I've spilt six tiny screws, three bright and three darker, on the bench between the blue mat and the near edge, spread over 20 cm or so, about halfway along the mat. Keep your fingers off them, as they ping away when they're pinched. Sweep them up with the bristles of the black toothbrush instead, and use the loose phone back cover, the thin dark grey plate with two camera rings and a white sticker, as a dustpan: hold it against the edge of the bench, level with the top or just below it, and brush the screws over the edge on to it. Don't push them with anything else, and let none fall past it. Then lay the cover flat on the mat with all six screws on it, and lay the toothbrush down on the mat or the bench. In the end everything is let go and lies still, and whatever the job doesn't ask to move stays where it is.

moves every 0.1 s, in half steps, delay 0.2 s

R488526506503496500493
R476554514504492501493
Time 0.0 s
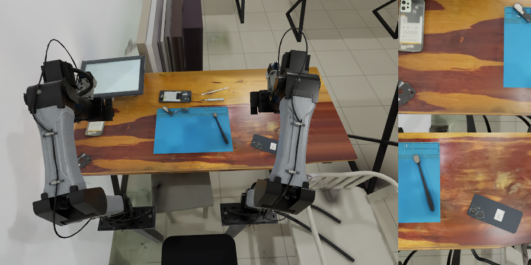C559 R557651367497589546600501503092 L417651362497589546600500506092

R474550507504492501500
R469548504506492502491
R465550508509492502491
R461558507509492502495
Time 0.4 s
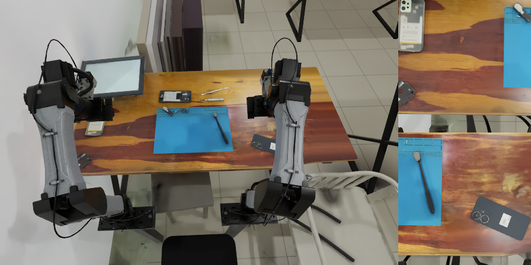C559 R554660369495588547600501508082 L417651362497589546600500506092

R460566509508492503490
R461566510508492503491
R463562509508492503500
R463564509508492503491
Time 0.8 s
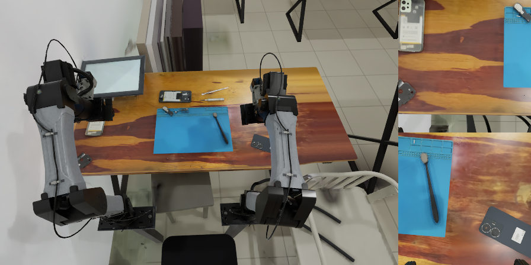C559 R548672372492586551599501514069 L417651362497589546600500506092

R463564509508492503491
R463562509506494502495
R463564509506494502491
R463566512508492503491
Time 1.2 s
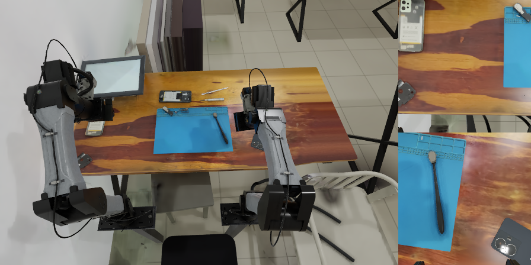C559 R543685375488584553598501520060 L417651362497589546600500506092

R467566510505494504495
R464570510503492502491
R464570510503492502491
R467566507500494503495
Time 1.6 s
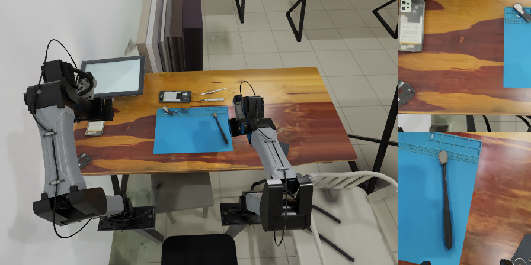C559 R537696378484580558597501526047 L417651362497589546600500506092

R475552503500496503500
R479540504500498503493
R482534504500498503493
R482530504
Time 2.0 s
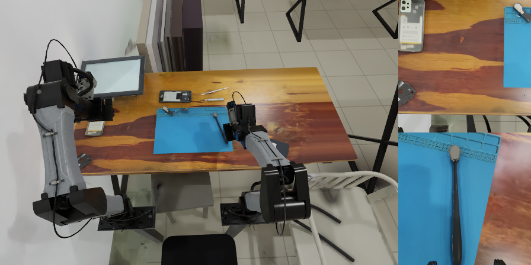C559 R533705379481579558595501530040 L417651362497589546600500506092

R483526502500498503500
R484522500
R487520500502498501500
R487518500
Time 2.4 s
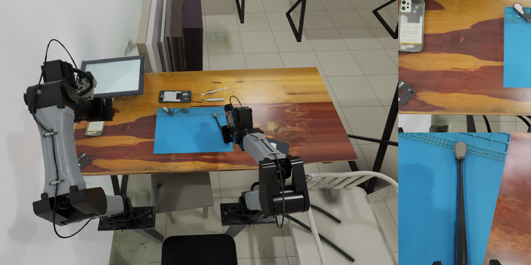C559 R531709380480578559595501531036 L417651362497589546600500506092

R486518502
R489516501
R492512501
R493506499
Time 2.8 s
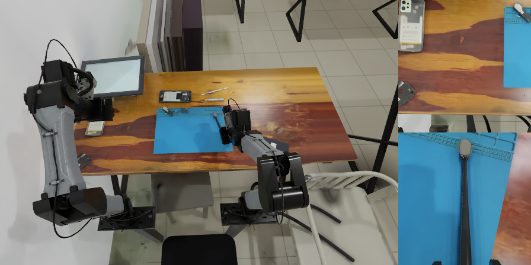C559 R530712381479578559594501533036 L417651362497589546600500506092

R494502501
R494502501
R496502499
R496502499
R496502499
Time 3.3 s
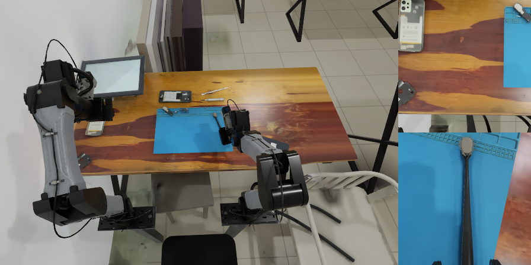C559 R530712381479578559595501533036 L417651362497589546600500506092

hold
hold
hold
hold
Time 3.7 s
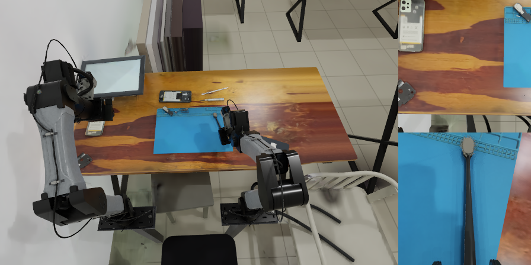C559 R529713381479578559595501532036 L417651362497589546600500506092

R504514498
R507526498
R509538495
R511540496
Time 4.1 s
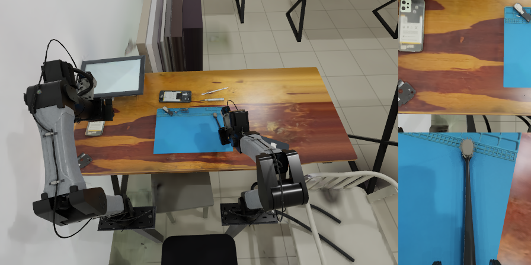C559 R529714381479577560595501532036 L417651362497589546600500506092

R508540499
R508538499
R510528497
R510522497
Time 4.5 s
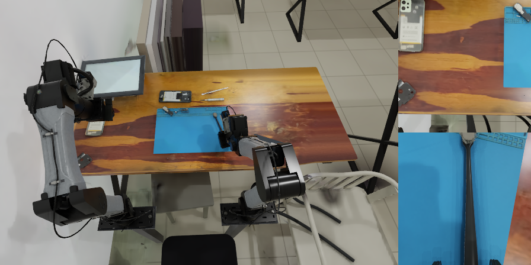C559 R529721381479578559595501532036 L417651362497589546600500506092

R509518502
R507514501
R508514499
R507514501
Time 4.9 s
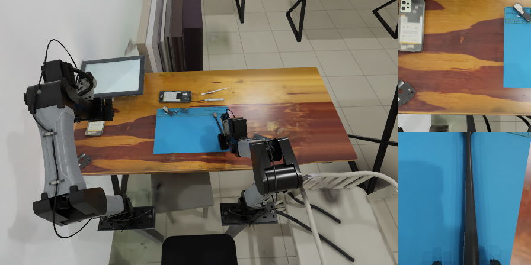C559 R529724380479578559595501532036 L417651362497589546600500506092

R507510501
R508514499
R508516499
R508522496
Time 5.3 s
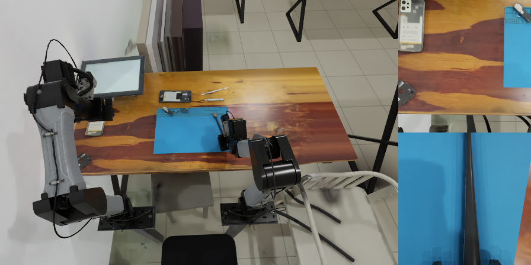C559 R529725381479577560595501532036 L417651362497589546600500506092

R509522492
R510522487494498498500
R510522485491498498500
R510522485491498498500
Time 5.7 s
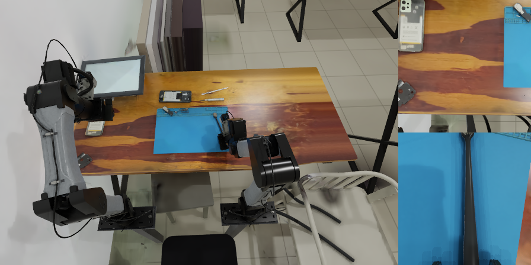C559 R529725382478575562595501532036 L417651362497589546600500506092

R510522485492498497500
R510522485492498497500
R510520485492498497500
R510520485491498498500
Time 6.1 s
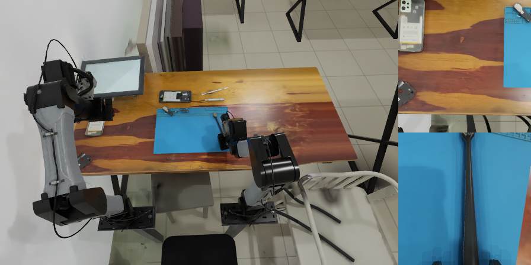C559 R529725383478575562595501532036 L417651362497589546600500506092

R510520485491498498500
R507520485492500497500
R508520486492502497500
R508520486491502498500
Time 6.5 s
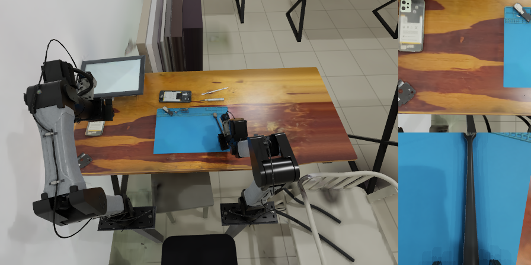C559 R529725383477575562594501534036 L417651362497589546600500506092

R508520486491502498500
R508520486492502497500
R508520486492502497500
R511508486492502497500
R513496487492502497500
R513494490492502497494
R511494493494502498494
R507494501498502499488
R506494502500502500488
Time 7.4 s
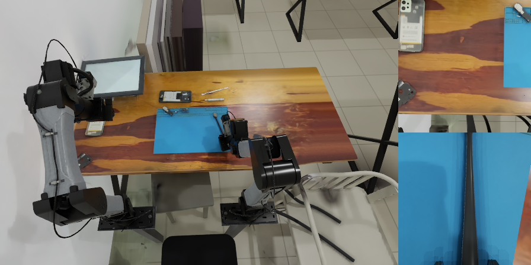C559 R530725381477577560594502534031 L417651362497589546600500506092

R506494502500502500488
R506496502498502499488
R505494504501502498490
R503494505501502498493
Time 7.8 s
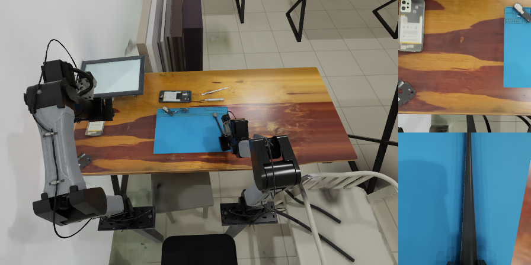C559 R530726380477577559594502534013 L417651362497589546600500506092

R503494505501502498493
R505494507501502498495
R505494507501502498504
R503494505
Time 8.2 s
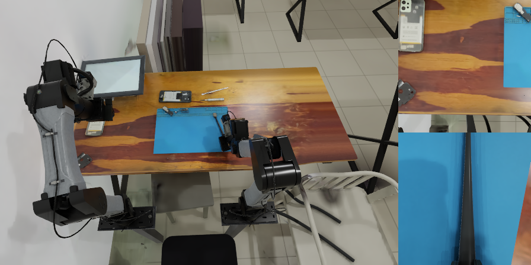C559 R530725380477578559594502534012 L417651362497589546600500506092

R503494505
R503494505
R503494505
R503480505 L515508507499498489500
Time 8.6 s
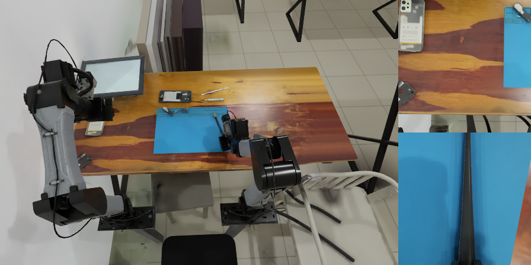C559 R530725380478578558594502534012 L417651362497589546600500506092

R501464506 L532516515499498479500
R489442507503502510500 L547524522498496468500
R477424513507504521500 L561530525497496459500
R459418523510510536500 L569532526496496453500
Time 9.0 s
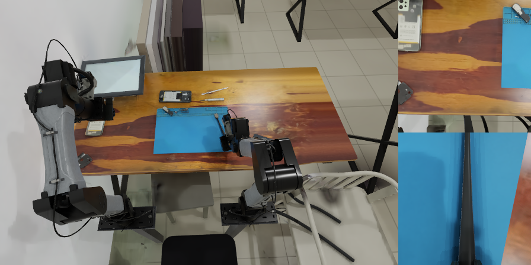C559 R532724378481582554595502532012 L419653363501589545600496507092

R448422528510514546500 L571532526496494451500
R437434519505516555500 L574530525496494451500
R432438512501516560500 L575528524494494449500
R426436510500514561500 L575528524494494449500
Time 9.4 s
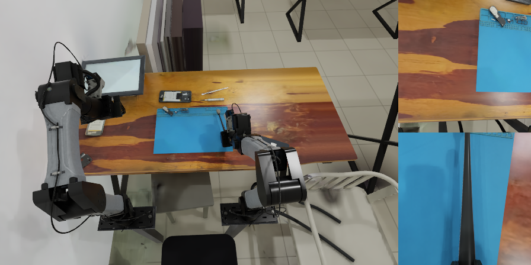C559 R530716379476578557597514521012 L427658368517588545597477509092

R423434511502512562500 L574528523492494448500
R422432512502512562500 L575528521492496448500
R422432512503512564500 L575526518492496448500
R421434507500512564500 L576526517492496448500
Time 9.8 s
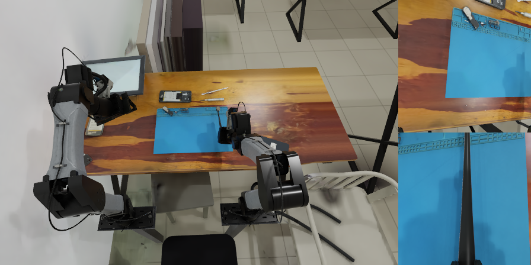C559 R523712379465572559592537509012 L436663373533583545590457512092

R423436501499512563500 L577524515491496447500
R425442495495512562500 L576524514488496447500
R428450491495512562500 L574524513488496447500
R431456487493512561500 L574526513485498448500
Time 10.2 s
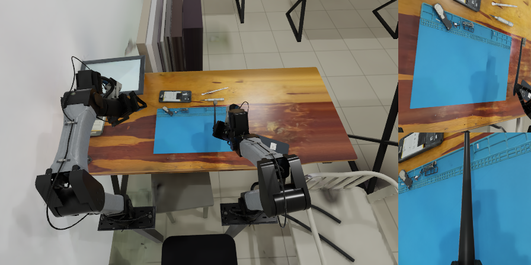C559 R515703382454560565580560500012 L445668377549574546578439514092

R434462481489512560500 L574526510485498448500
R436464480489510560500 L575526508484498446500
R437462483490512558500 L572526506482498448500
R440464483488512557500 L572526503481498447500
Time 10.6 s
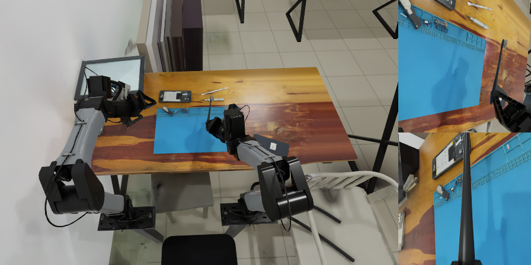C559 R507697383447547570560580492012 L454672383563561548563424514092

R442464483487514556500 L569528503480500448500
R448464485487514556500 L568530500477500449500
R450466486488516554500 L567532499474500449500
R464480487491510541500 L550526491474502462500
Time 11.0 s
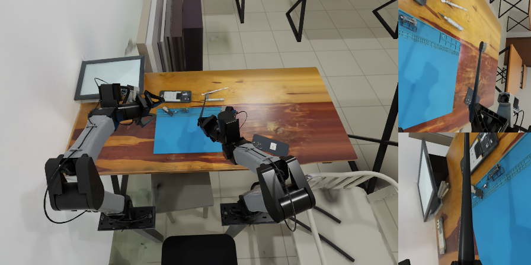C559 R498690382442535574536592485012 L463675388574545550544411514092

R467488487490508535500 L544526489472502465500
R469492488490508533500 L541520494479502468500
R464492487491506531500 L541522494481504470500
R471496488493504525500 L533524490479504475500
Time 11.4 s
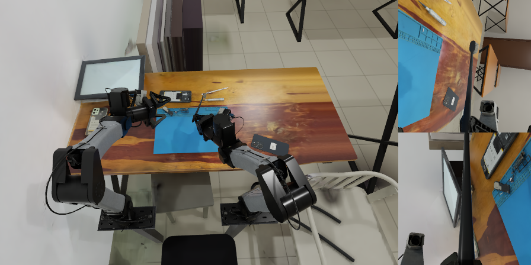C559 R494685382442525578515597481012 L470678390580533550529406517092

R477498487494502521500 L529520489480504480500
R477498487495500519500 L526516490485504480500
R474498485496500518500 L526516490486504482500
R473500486495498516500 L526520490485504483500
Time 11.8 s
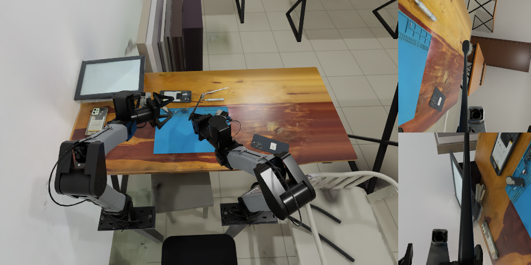C559 R491683383444520580503597478012 L473680391583526550519404520092

R474498485496498515500 L526520490485506483500
R474496487498498516500 L525518491487504484500
R477494487500496513500 L520518488486504489500
R480500487499496507500 L514514486488506493500
